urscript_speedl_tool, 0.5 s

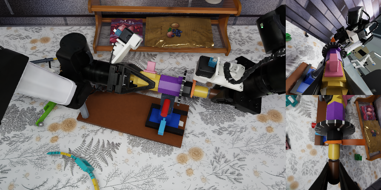R 174 413 305, -41 84 34, 23 -27 94, 25. L 22 423 345, 96 -1 -27, -21 -67 -72, 38. Camera 590, 1 81 59, 100 -1 0

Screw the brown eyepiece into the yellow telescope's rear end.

speedl(in_tool([0.005, 0.001, 0.003, 0.01, 0.02, 0.01]), a=5) # right
rq_move(203) # right
speedl(in_tool([0.000, -0.004, 0.001, 0.00, 0.00, 0.89]), a=5) # left
rq_move(167) # left
